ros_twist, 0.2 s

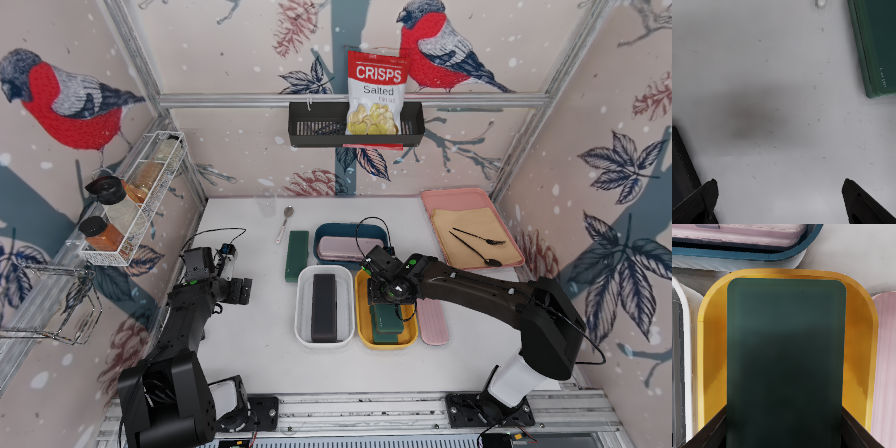R 267 -75 106, 35 1 -94, 0 -100 -1, 69. L 294 353 109, 54 -4 -84, -15 -99 -4, 89. Camera -128 74 882, 64 -1 -77, -2 -100 1

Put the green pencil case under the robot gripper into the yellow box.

right_twist: {linear: {x: -0.004, y: 0.000, z: -0.017}, angular: {x: 0.00, y: 0.00, z: 0.00}}
right_gripper: {position: 0.028}
left_twist: {linear: {x: -0.059, y: 0.131, z: -0.023}, angular: {x: 0.02, y: -0.05, z: 0.66}}
left_gripper: {position: 0.089}
